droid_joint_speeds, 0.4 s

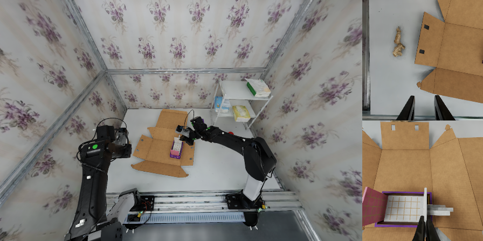R joints 36 109 77 -18 -28 -32, 344 48 114, 18 71 -68, 98 -22 3, 3. L joints 15 60 65 -71 6 13, 219 346 202, 42 1 -91, 1 -100 -1, 26. Camera -56 59 788, 64 -1 -77, -2 -100 1

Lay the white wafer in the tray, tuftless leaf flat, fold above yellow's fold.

[0.00, 0.00, -0.01, 0.01, 0.00, 0.01, 1.00, 0.00, 0.00, 0.00, 0.00, 0.00, 0.00, 0.72]
